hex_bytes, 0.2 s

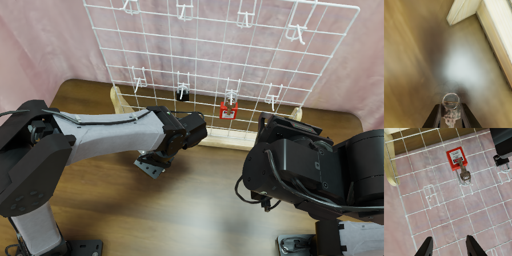R 146 401 259, -8 46 89, -94 -33 8, 41. L -108 678 309, -29 93 22, 55 -3 84, 24. Camera 720, 0 85 52, 100 0 0

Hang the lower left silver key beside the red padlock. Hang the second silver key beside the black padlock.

8008008008008008008E58058816E76A18F08E4CF0
